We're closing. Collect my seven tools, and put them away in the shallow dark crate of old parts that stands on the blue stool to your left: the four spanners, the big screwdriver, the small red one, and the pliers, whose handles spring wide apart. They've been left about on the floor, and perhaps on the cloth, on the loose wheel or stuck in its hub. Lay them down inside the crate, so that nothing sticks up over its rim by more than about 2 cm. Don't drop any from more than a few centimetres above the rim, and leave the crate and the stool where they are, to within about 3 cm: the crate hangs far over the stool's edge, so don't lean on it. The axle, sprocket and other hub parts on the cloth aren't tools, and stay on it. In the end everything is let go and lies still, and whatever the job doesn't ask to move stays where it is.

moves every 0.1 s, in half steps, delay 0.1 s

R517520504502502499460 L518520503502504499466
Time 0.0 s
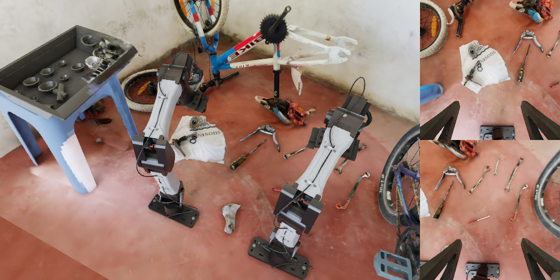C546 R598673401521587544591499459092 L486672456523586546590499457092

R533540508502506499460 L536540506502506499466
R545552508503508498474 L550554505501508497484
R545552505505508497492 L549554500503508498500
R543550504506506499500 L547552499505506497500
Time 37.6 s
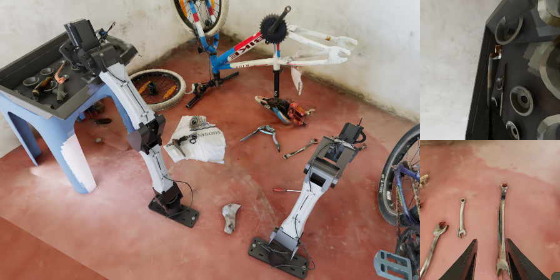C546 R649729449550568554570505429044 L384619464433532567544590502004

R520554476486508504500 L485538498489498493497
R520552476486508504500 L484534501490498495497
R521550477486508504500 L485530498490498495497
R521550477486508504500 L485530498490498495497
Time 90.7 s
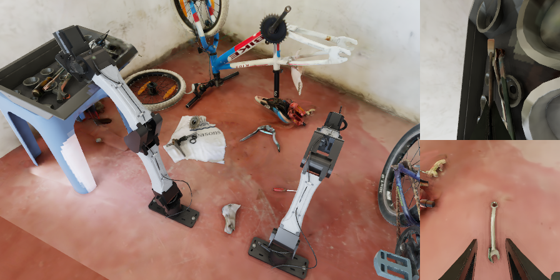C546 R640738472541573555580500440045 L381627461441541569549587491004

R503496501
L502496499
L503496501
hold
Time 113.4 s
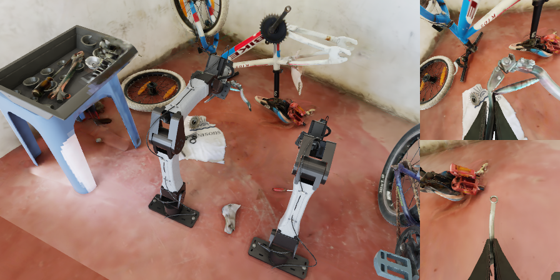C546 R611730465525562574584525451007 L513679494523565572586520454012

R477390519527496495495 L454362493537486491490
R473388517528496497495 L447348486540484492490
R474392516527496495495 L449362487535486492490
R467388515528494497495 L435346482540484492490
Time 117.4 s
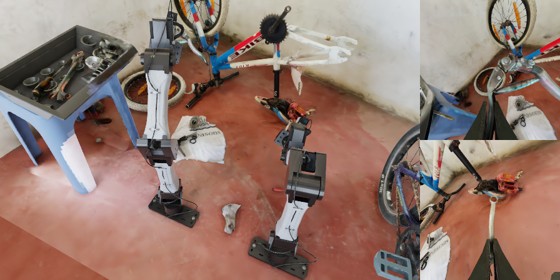C546 R581714461509542590586543472007 L461618477487531594595530504012

R462404495527494502495 L452398422535482504490
R451400493530492503495 L433388417538476505490
R455398495530492503495 L437396424536478506490
R457398491530492503495 L437396421537476507490
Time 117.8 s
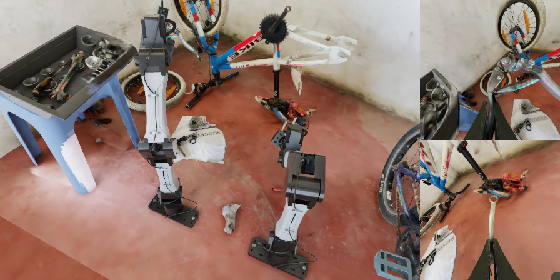C546 R577712460506540592586545475007 L454612473481526595595530511012

R454400491531492504495 L437402424536476509490
R457404491530492503495 L447408429533478508490
R454402491531492504495 L443406427534476510490
R452402487529492505495 L439408427535474511490
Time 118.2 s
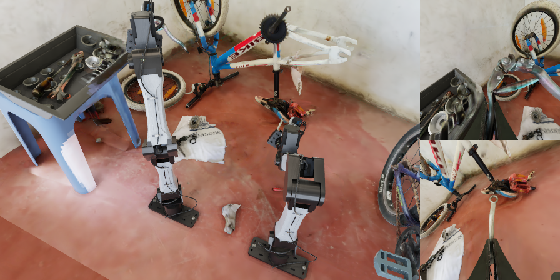C546 R572709458503535594585548480007 L444604467470517594592529524012

R458406488529494505495 L450420434530476510490
R457402487529494505495 L447418434531476512490
R455404483530492507495 L442416432532474513490
R461406486529494505495 L454424437529478513490
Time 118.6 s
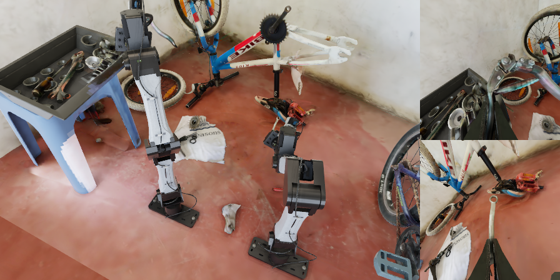C546 R566707457498531595585551485007 L432600464458512590588529537012

R460404485529494505495 L454424437527478514490
R453404482530492507495 L450424437526476515490
R449400478533492508495 L435428437526472515490
R448398476533492508495 L431436441523472514490
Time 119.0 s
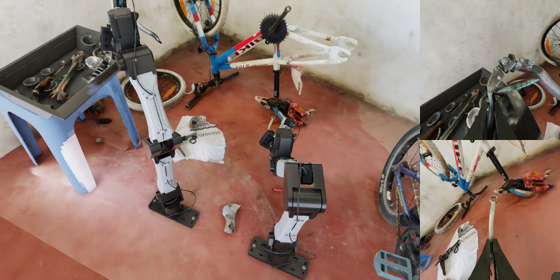C546 R560704455494526596584553491007 L420598461448508585583528548012

R448402473531492509495 L433448445519474512490
R450402472532492511495 L438454449516476511490
R450402472532492511495 L442460451513478510490
R452402471532492511495 L445462452513480510490
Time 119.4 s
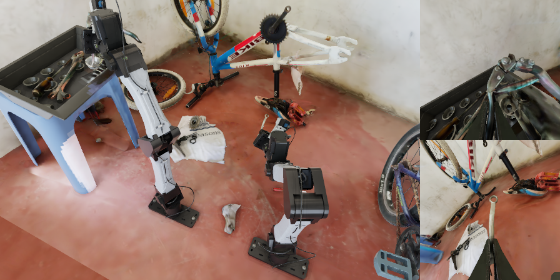C546 R552700452488519597583556499007 L405601459438511577577528558012

R451404469532492511495 L449466452512482509490
R454404467533492512495 L454472456510484508490
R453404466532490513495 L455486462507486503490
R455406465529490513495 L454496467503486501490
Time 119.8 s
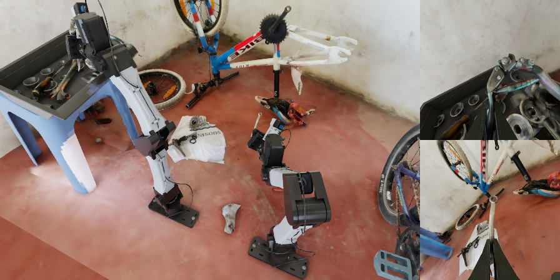C546 R546696449483512598581559507007 L394604457433514573574527562012

R454404463532490513495 L456504471501486497490
R454404463532490513495 L461508470501488497490
R468416471526494512495 L485476467508490505490
R473418472526496512495 L493472466507492507490
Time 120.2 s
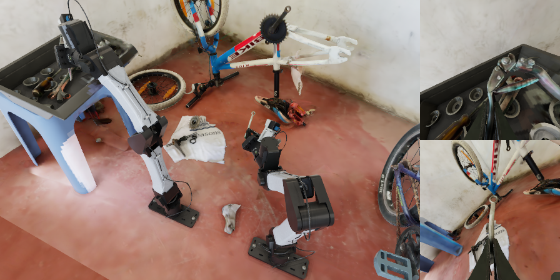C546 R539692446477505597578561515007 L383615457432527568573524564012

R475416471526496512495 L498476471506494506490
R474416469526494512495 L492482472505492504490
R480420472523496511495 L496478474505492504490
R484422474523496511495 L497480476505492504490
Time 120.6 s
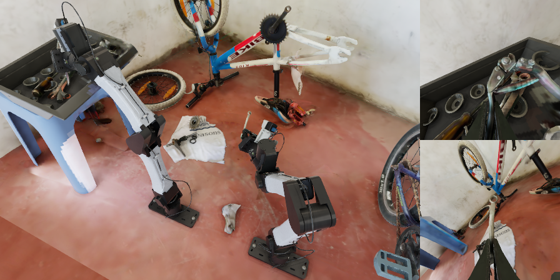C546 R535691444475501597576562519007 L380619456433532567574522564012

R484422474523496511495 L500470477507494507490
R484422474522496510495 L505458471509494511490
R484422474522496510495 L508458471509494511490
R487422475522496510495 L508462474506494510490
